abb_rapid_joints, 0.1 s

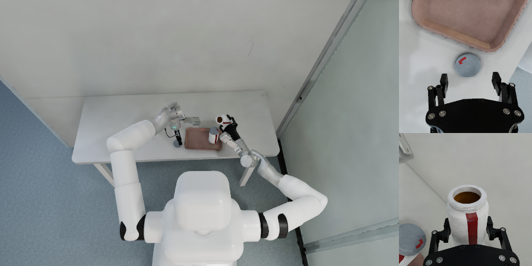R joints 42 55 -69 -102 18 2 -27, 567 -138 185, 91 41 4, 27 -67 69, 53. L joints -105 14 130 -63 -65 46 -51, 527 115 68, 4 -7 -100, -95 -32 -1, 66. Camera -147 31 1257, 51 -3 -86, -1 -100 2
T_ROB_R: MoveAbsJ [41.6,54.6,-69.1,-102.4,18.0,2.5,-27.2], vmax, fine, tool0;
T_ROB_R: g_MoveTo 52.6;
T_ROB_L: MoveAbsJ [-105.1,13.8,130.5,-62.7,-65.1,46.3,-50.7], vmax, fine, tool0;
T_ROB_L: g_MoveTo 66.3;

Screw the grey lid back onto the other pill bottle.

T_ROB_R: g_MoveTo 12.2;
T_ROB_L: MoveAbsJ [-103.2,12.0,131.2,-60.2,-64.2,46.6,-51.6], vmax, fine, tool0;
T_ROB_L: g_MoveTo 67.4;
